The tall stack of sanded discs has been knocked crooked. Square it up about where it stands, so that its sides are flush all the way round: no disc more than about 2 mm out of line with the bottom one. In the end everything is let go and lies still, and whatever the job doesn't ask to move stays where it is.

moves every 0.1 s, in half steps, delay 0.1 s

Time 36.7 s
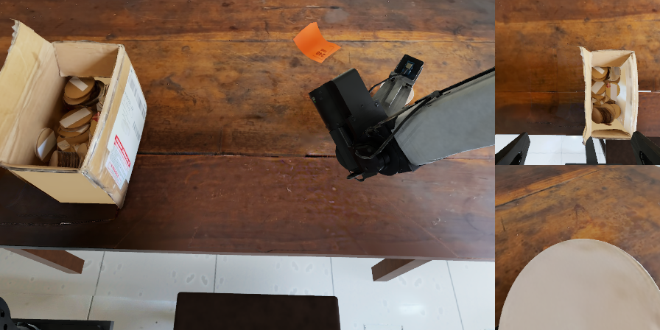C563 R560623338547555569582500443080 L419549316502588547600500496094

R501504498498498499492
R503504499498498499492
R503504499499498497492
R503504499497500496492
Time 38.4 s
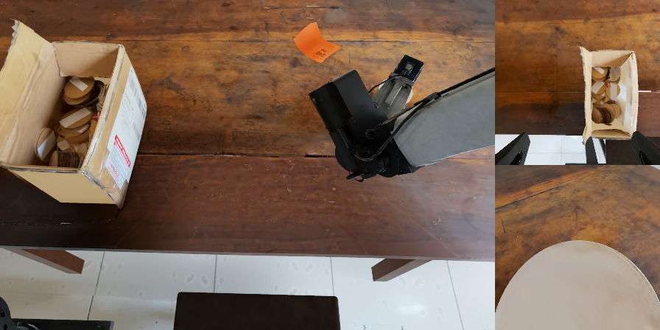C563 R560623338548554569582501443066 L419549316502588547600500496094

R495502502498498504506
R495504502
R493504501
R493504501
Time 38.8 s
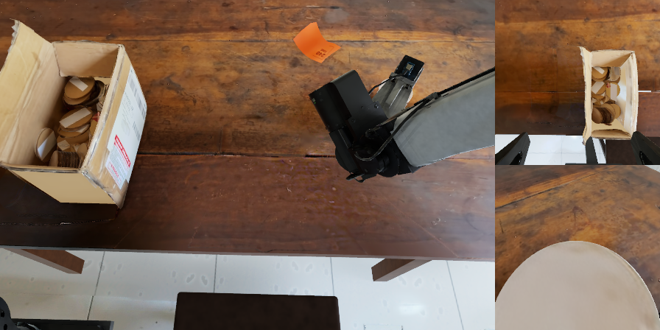C563 R561623338549554569582500443093 L419549316502588547600500496094

R493502501
R495482502
R496460503
R494458504499486502500
R490458506504474502500
R486460509508464502500
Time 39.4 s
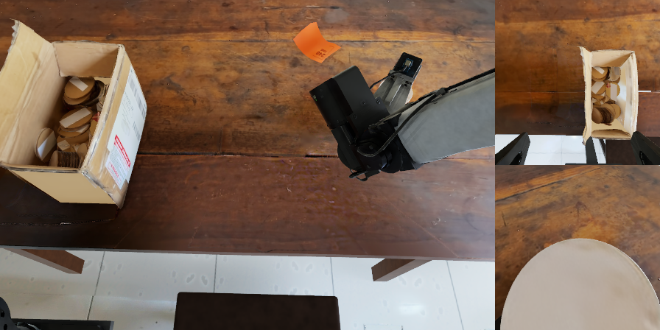C563 R560622337546557568584497445093 L419549316502588547600500496094

R484458514513456502500
R480458517514448503500
R478456516516444504500
R477456518516442504500
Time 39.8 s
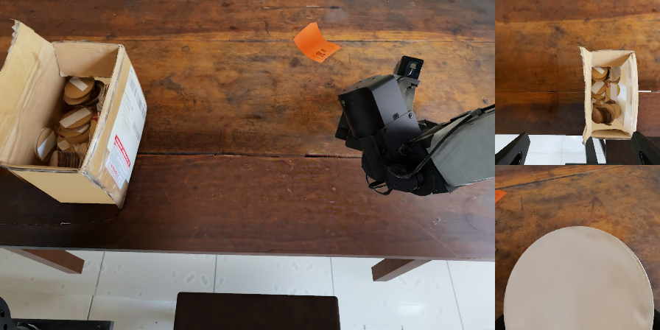C563 R560622335529560574594496466093 L419549316502588547600500496094

R479456519516440504500
R479456519518440505500
R480456517519440503500
R479454514519438503500
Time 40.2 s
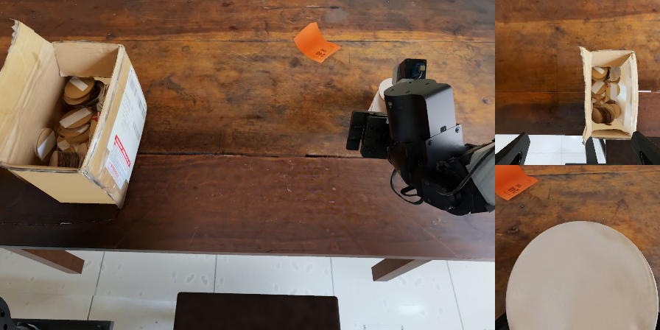C563 R559623335506562578600499493093 L419549316502588547600500496094

R480454512519438503500
R481454511519438503500
R481452511521438504500
R481452511521436502500
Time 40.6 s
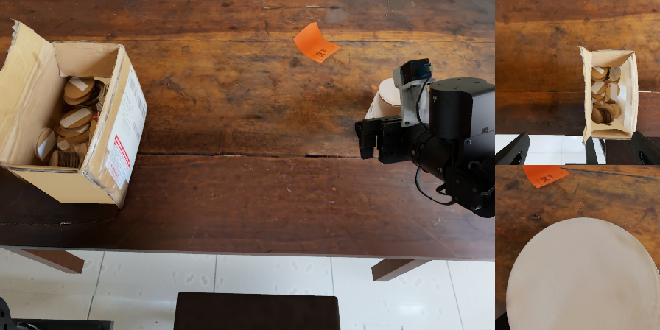C563 R560623335485563576598501518093 L419549316502588547600500496094

R482452509521436504500
R482454509521436504500
R482454509521436504500
R481456511521438502500
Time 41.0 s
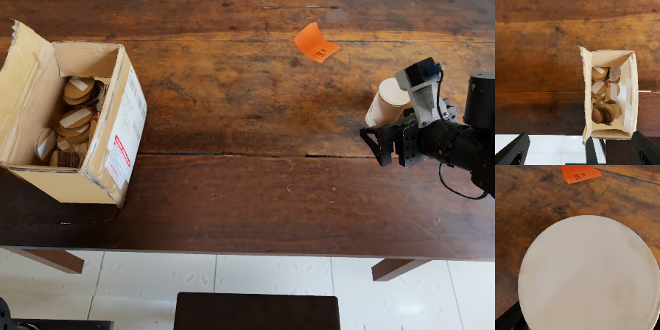C563 R560622334459561568587504548093 L419549316502588547600500496094

R484464510520442501500
R485472508515448501500
R489476508513454500500
R492480512513462500500
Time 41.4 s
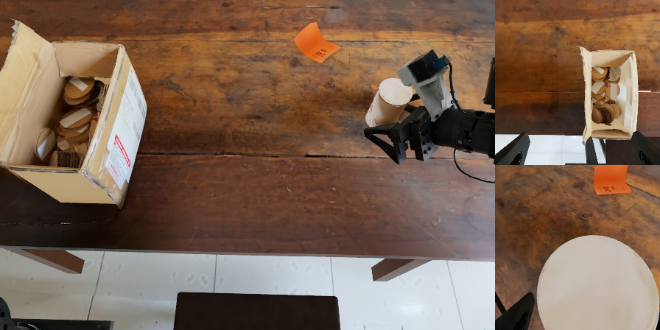C563 R558620335441558556571505570093 L419549316502588547600500496094

R494484515513468500500
R497486519512476499500
R497486523512482499500
R501488521514488498495
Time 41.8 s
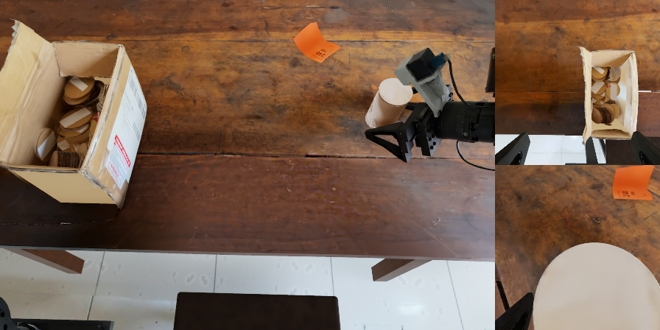C563 R557620336433558546560506580093 L419549316502588547600500496094

R503492515514494498495
R507496513512498499494
R509496514512500499500
R511498514513500497500
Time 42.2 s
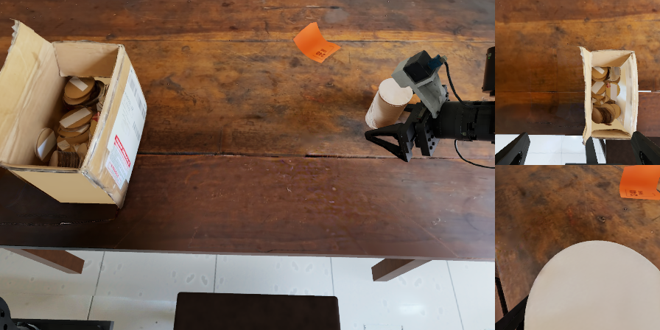C563 R557622336431557544556506582088 L419549316502588547600500496094

R510496516513502497500
R510496516511502497500
R509496514510504498500
R509496514508504497500
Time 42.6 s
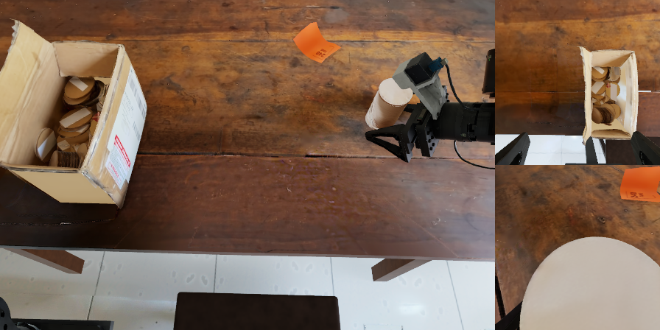C563 R557622337429556544555504583086 L419549316502588547600500496094

R510496512508504497500
R510496512506506496500
R508496511506506496500
R506494510506504496500
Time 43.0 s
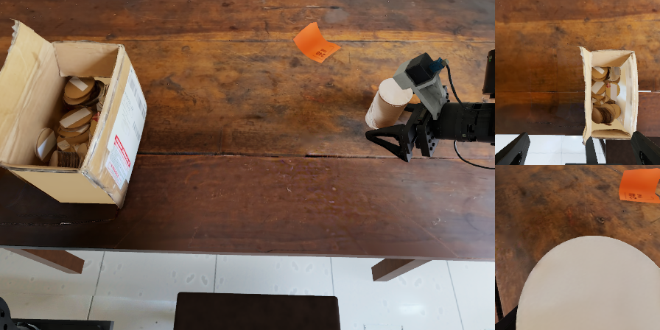C563 R557623337429555545555503583086 L419549316502588547600500496094

R506494510504504497500
R505494507
R502494505
R502494505
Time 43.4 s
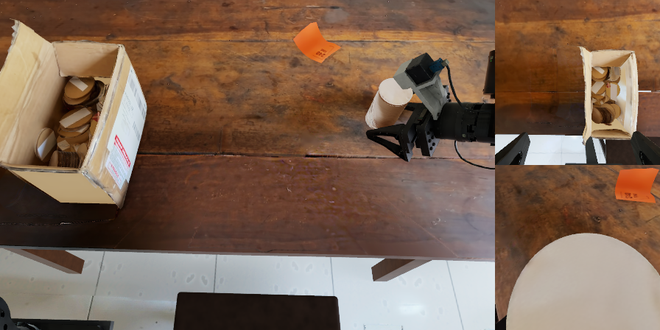C563 R558623338431555546556501583086 L419549316502588547600500496094

R499494502
R499494502
R499494502
R499494502
R499494502
R499494502
R499494502
R499494502
R499494502
R499494502
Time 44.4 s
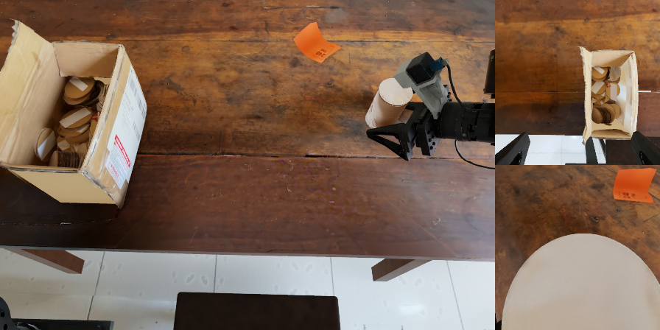C563 R558623338431555547557501582086 L419549316502588547600500496094

hold
hold
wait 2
R498504499500498500495
R497508501500500500495
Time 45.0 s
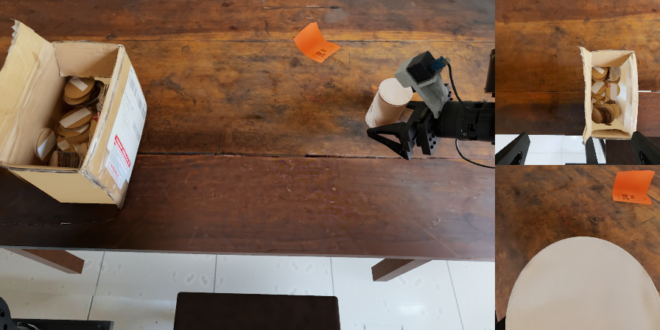C563 R558622338431555547557501582086 L419549316502588547600500496094

R497508501500500500492
R497508501500500500492
R499508502500500500492
R499508502500500500492
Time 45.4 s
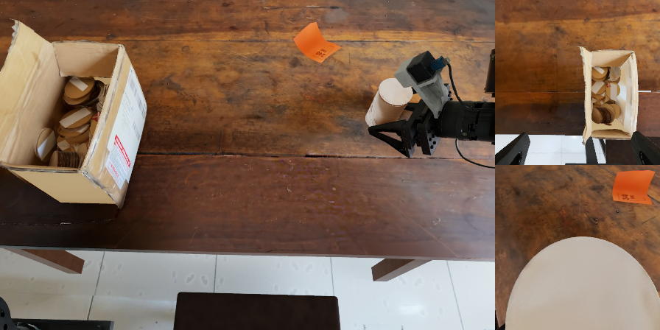C563 R558622338431555547557501582075 L419549316502588547600500496094

R500508500500500500492
R500510500500500500492
R499510497497500501492
R499510497497500501492
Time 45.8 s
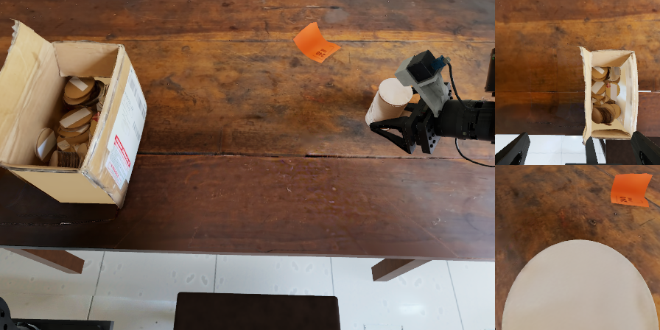C563 R558622339431555548557500582063 L419549316502588547600500496094

R499506497497500501492
R499504497498500499492
R499502497498500499492
R501502498498500499493
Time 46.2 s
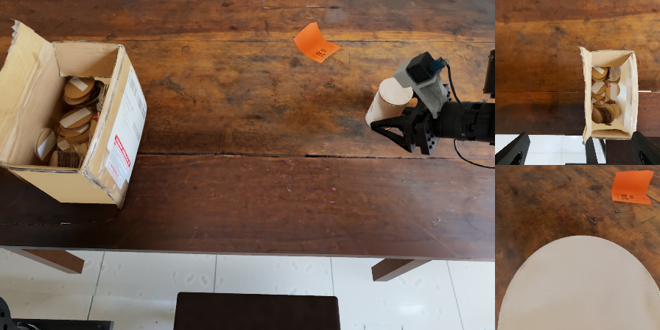C563 R558623339431555548557500582052 L419549316502588547600500496094

R501502498498500499495
hold
hold
hold
R501502498498500499540
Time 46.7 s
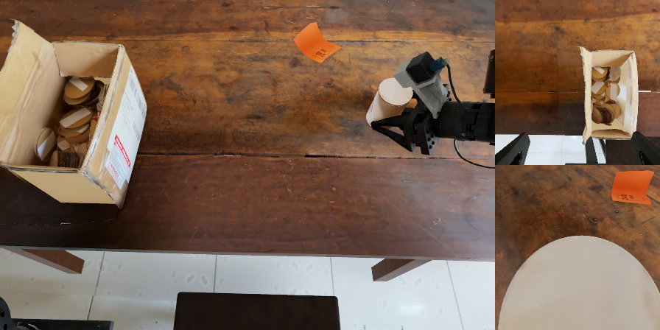C563 R558623339431555548557500582049 L419549316502588547600500496094

R501502498498500499540
R501502498500500500528
R501502498500500500506
hold
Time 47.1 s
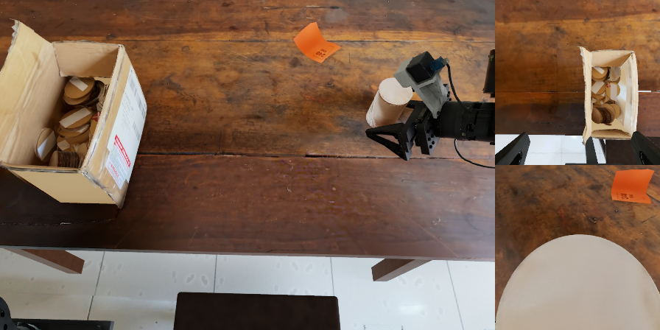C563 R558623339431555547557501582092 L419549316502588547600500496094

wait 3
R509488491
R520476483
R517476484
R511478488
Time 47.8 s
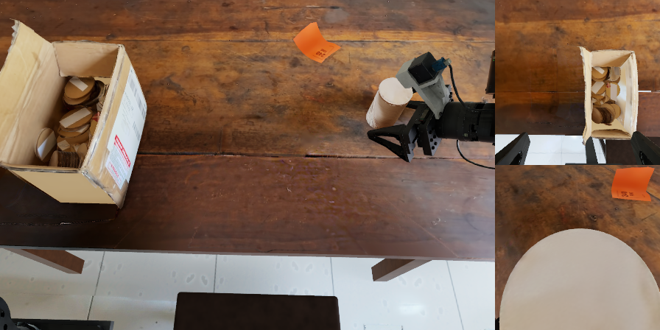C563 R560623338432556547557501582093 L419549316502588547600500496094

R501480494
R497480496505496503500
R498478499505498503500
R497478501505498503500
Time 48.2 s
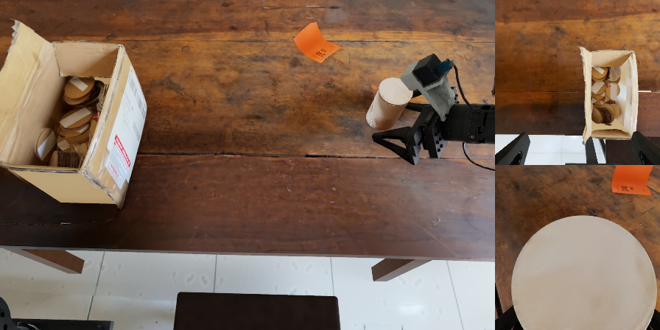C563 R561623336432557546557502582093 L419549316502588547600500496094

R497478501505498503500
R497484501
R498492499
hold
